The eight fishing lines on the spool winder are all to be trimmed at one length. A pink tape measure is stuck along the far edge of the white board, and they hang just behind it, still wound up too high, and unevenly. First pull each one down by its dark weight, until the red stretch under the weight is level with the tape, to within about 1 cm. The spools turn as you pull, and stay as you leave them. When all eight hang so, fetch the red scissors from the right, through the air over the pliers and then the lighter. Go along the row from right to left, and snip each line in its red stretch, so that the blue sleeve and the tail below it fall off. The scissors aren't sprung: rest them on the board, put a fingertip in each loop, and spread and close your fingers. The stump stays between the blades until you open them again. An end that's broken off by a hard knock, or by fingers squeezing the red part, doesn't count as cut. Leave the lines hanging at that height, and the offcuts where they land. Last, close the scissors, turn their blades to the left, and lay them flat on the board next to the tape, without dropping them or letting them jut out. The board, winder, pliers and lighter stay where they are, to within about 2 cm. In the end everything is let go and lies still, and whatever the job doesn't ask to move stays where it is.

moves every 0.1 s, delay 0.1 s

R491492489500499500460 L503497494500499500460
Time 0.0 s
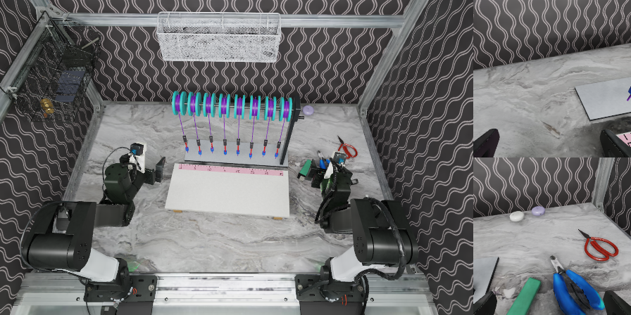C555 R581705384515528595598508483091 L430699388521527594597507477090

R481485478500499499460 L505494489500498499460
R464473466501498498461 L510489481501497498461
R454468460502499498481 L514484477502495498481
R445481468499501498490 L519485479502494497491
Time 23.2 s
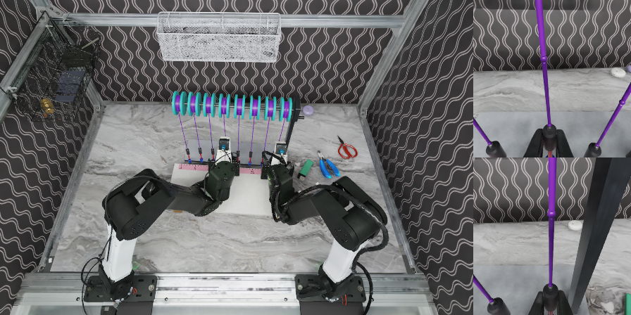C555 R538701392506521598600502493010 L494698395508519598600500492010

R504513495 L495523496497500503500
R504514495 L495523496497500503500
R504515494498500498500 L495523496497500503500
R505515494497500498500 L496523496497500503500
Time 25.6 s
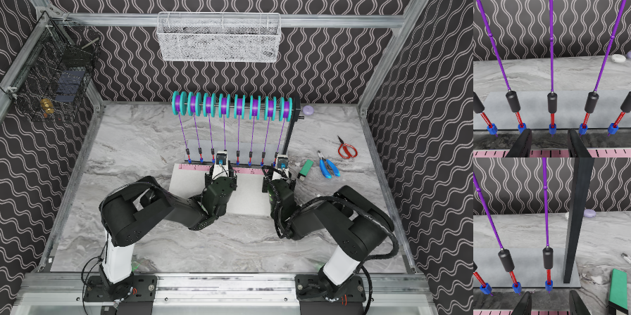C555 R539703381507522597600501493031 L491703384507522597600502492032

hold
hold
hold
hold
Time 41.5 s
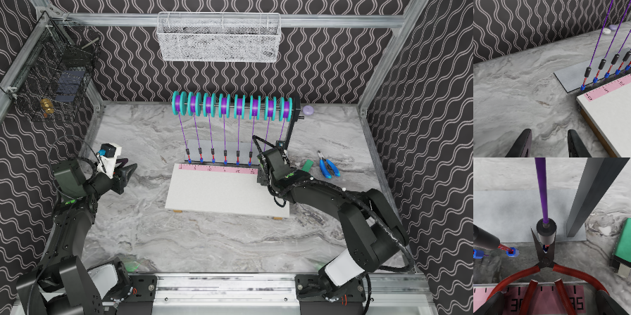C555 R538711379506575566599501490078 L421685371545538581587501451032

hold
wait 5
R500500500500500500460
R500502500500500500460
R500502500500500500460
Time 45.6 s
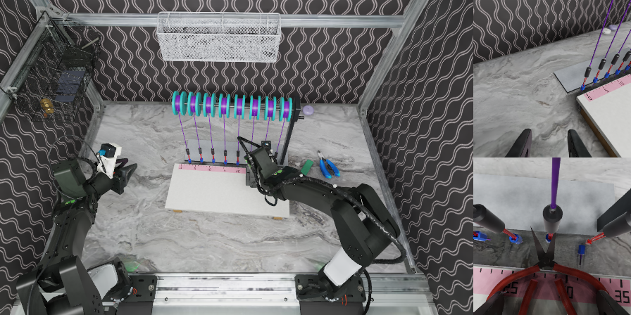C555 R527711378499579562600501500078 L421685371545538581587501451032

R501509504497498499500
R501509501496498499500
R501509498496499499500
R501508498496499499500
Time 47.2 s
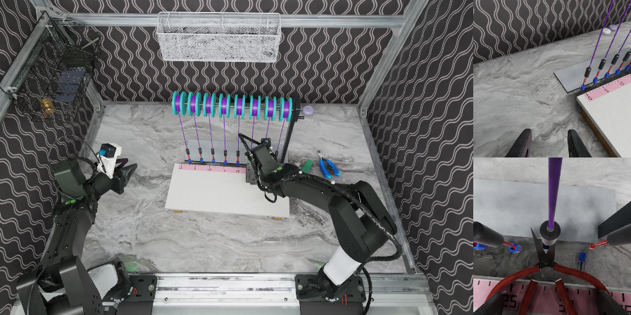C555 R527711380499578562600501500078 L421685371545538581587501451032

hold
R500500500500500500460
R500500500500500500460
R500501499500500500460
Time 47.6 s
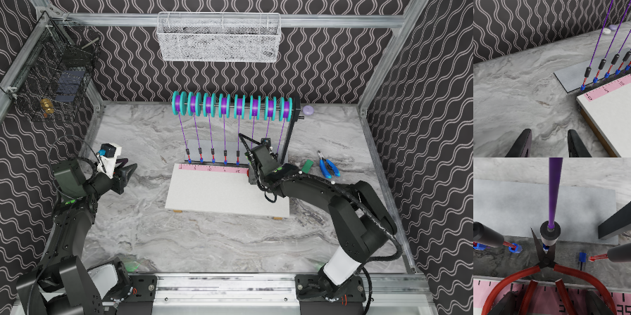C555 R527711380499578562600501500050 L421685371545538581587501451032

R501501499500500500468
R501501499499500500478
R501501499499500500484
R501501499499500500484
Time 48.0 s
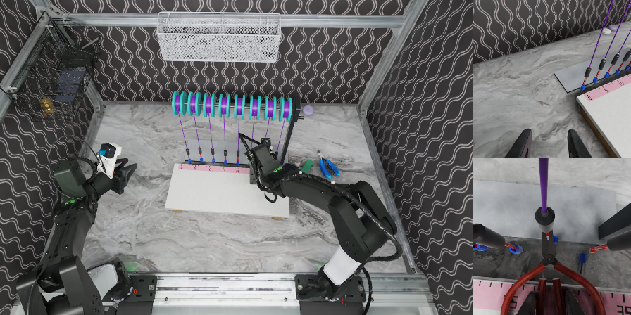C555 R527711380499578563600501500025 L421685371545538581587501451032

R501501499499500500484
R501504497498499499514
R500505495496499499507
R500506488496499499522
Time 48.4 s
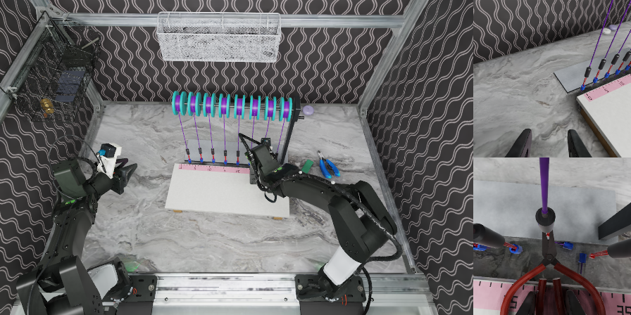C555 R527711380499578562600501500030 L421685371545538581587501451032

R499505482497499499515
R498506470497499499526
R498506461497499499517
R497506461497499498522
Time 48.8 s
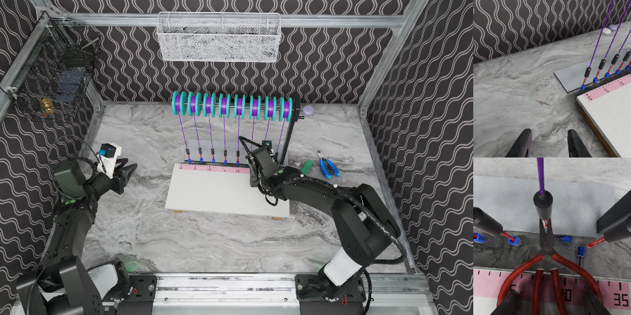C555 R527711376498578562600502501060 L421685371545538581587501451032

R500507466496500498514
R498506476496502497508
R495505481496502497500
R488505488496501497500
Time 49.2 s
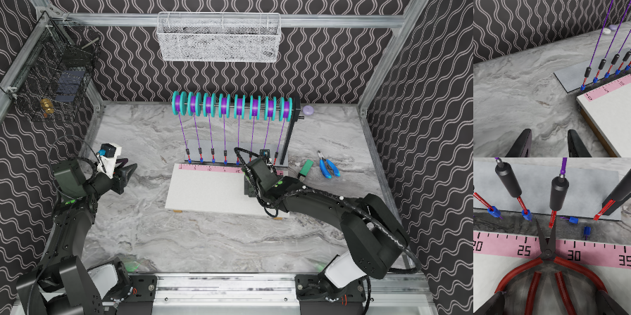C555 R525710368497578563600503502077 L421685371545538581587501451032

R482505492496500497500
R478505498496500497500
R476504502497501498500
R481504504
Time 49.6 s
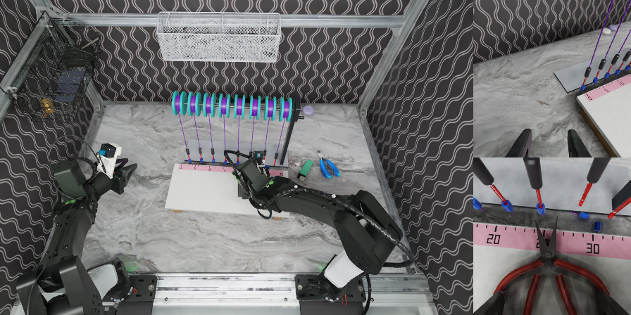C555 R519711367498579561600501502078 L421685371545538581587501451032

R486503505
R493503510
R497502515
R499501519
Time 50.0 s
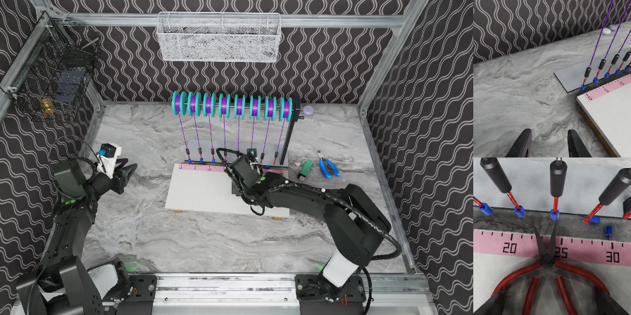C555 R515711370499579561600501501078 L421685371545538581587501451032

R500503520
R500502519
R498502517
R498502512
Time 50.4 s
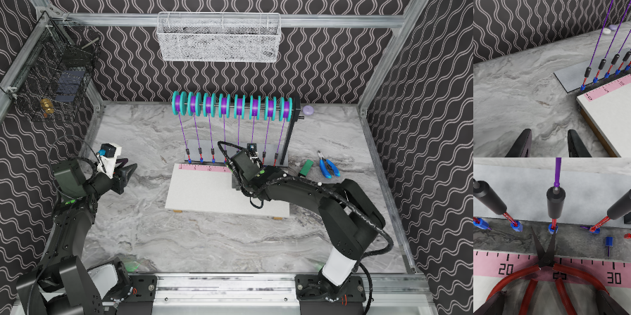C555 R516711375499580560600501500078 L421685371545538581587501451032

R498501511
R498503511
R498503513
R498503514
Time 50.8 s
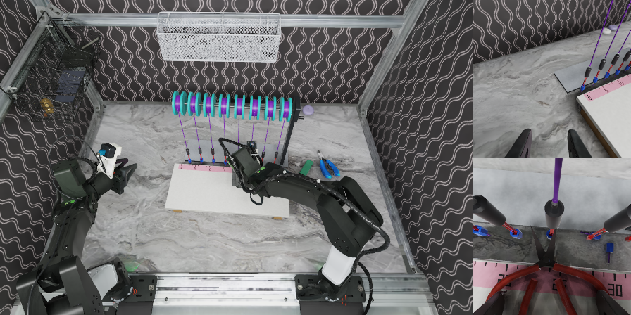C555 R516711377499580560600501500078 L421685371545538581587501451032

R498503513
R498503510
R498502507
R498502506
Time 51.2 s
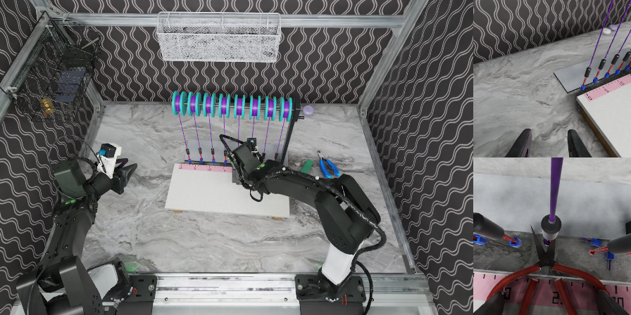C555 R516711379499580560600501500078 L421685371545538581587501451032

R498502505
R500500500500500500500
hold
hold
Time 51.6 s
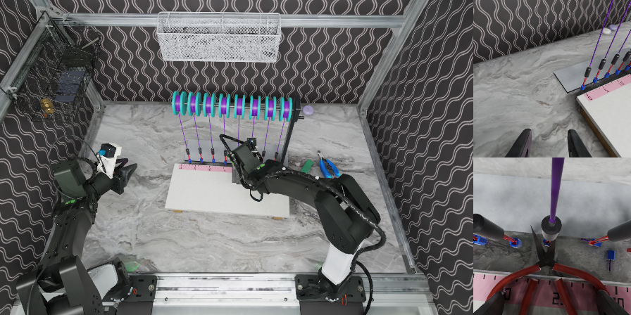C555 R516711379499580560600501501078 L421685371545538581587501451032

hold
hold
hold
hold
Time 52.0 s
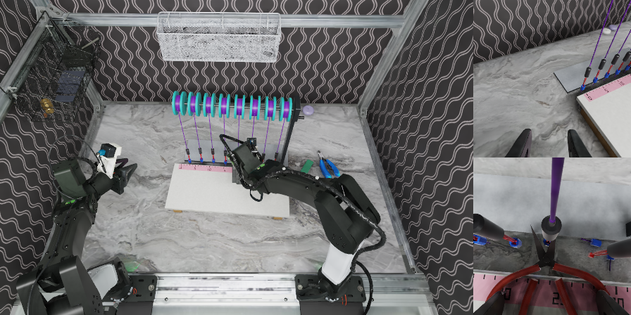C555 R516711379499580560600501501078 L421685371545538581587501451032

hold
hold
hold
hold
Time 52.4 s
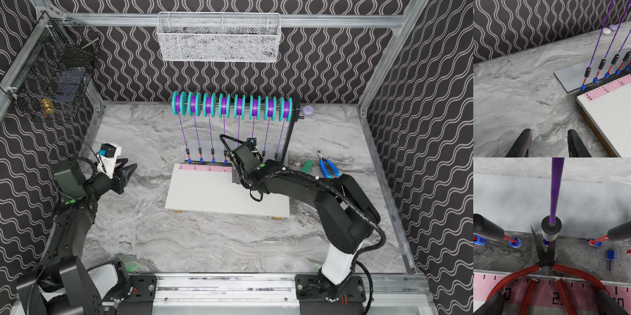C555 R516711379499580560600501501078 L421685371545538581587501451032

hold
hold
hold
R500500500500500500460
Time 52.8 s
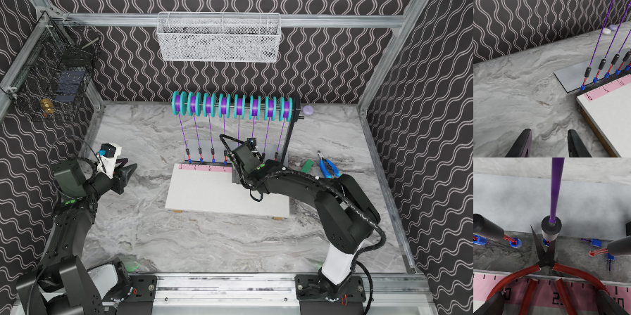C555 R516711379499580560600501501078 L421685371545538581587501451032

R500500500500500500460
R500500500500500500460
R501500500500500500469
R501500500500500500478
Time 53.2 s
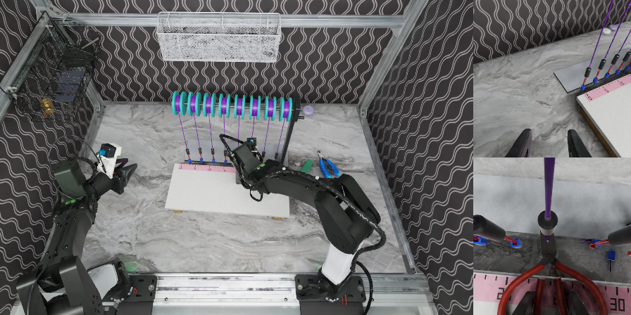C555 R516711379499580560600501501026 L421685371545538581587501451032

R501500500500500500483
R501500500500500500483
R501500500500500500483
R500504498500500499514
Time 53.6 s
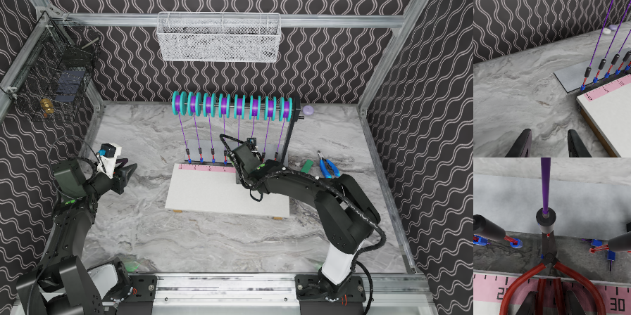C555 R516711379499580560600501501026 L421685371545538581587501451032

R500505496499499499506
R500505489500499499521
R498505482499499499514
R497505472499499499526
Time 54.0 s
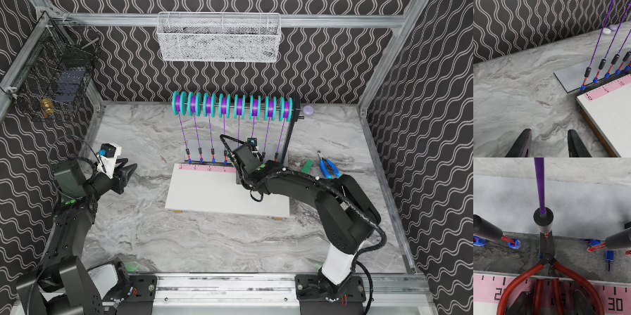C555 R517711379499579561600501500043 L421685371545538581587501451032

R495506464498499499517
R495506462497498499523
R497506466497499499515
R497506475496500498508
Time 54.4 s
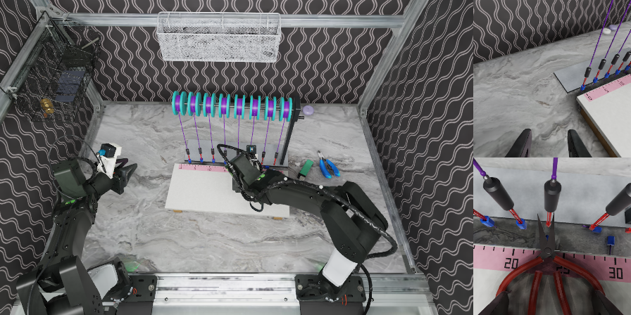C555 R515711372498578563600502501074 L421685371545538581587501451032

R493506480496500498500
R487506486496500497500
R481506490496499497500
R476505495496499497500
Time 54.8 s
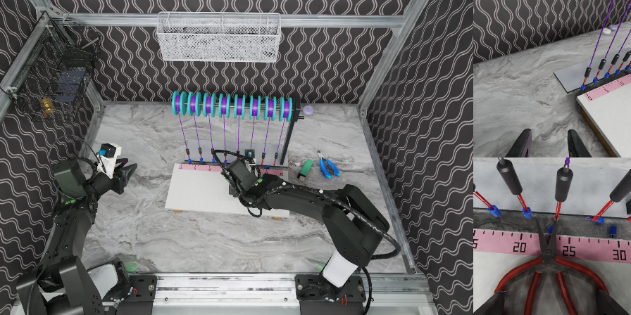C555 R512710368499578563600502500078 L421685371545538581587501451032

R475505499496499498500
R480503501497500499500
R485501502
R491501506
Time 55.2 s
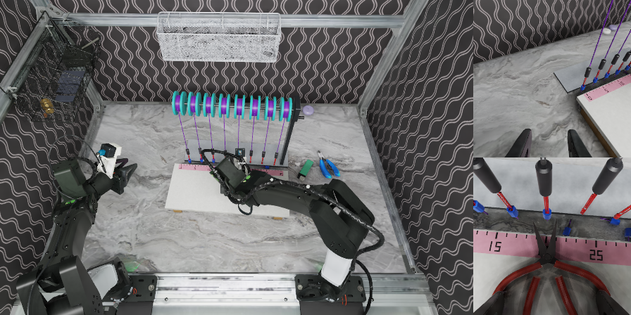C555 R506711370500579561600500500078 L421685371545538581587501451032

R494501512
R496501516
R497501518
R498501517
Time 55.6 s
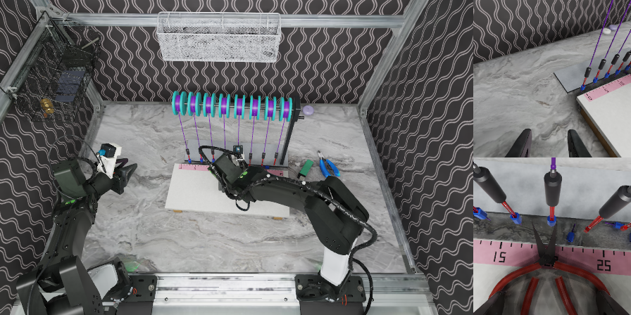C555 R505711373500580561600500500078 L421685371545538581587501451032

R497501515
R496502510
R496501510
R496503511
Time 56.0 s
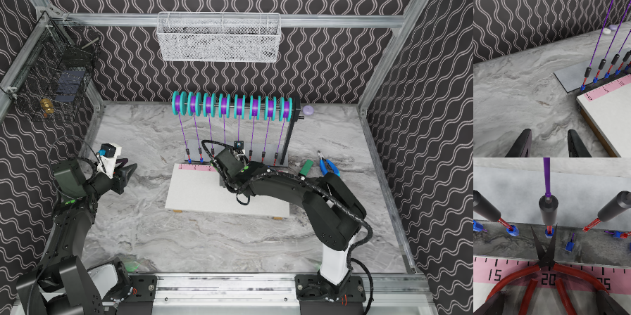C555 R506711376500580560600500500078 L421685371545538581587501451032

R496502513
R497502513
R497504511
R497504507
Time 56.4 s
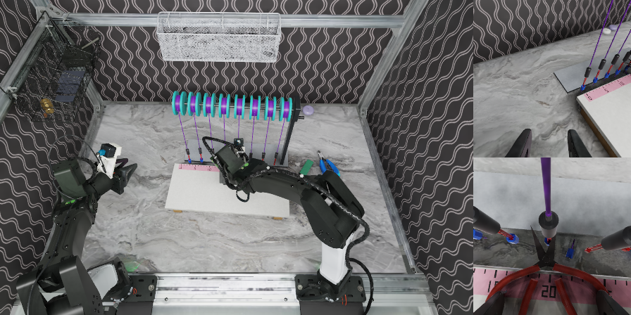C555 R506711379500580560600501500078 L421685371545538581587501451032

R496504505
R496503504
R496503504
R500500500500500500500
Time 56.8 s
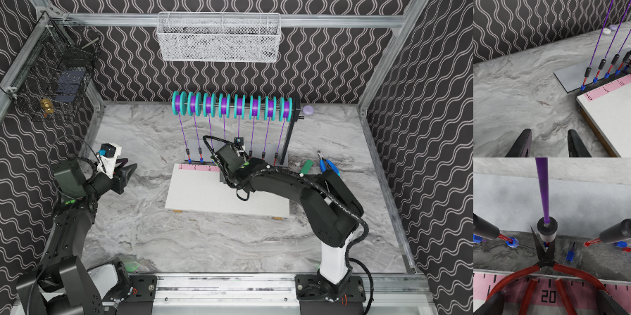C555 R506711380499580560600501500078 L421685371545538581587501451032

hold
hold
hold
hold
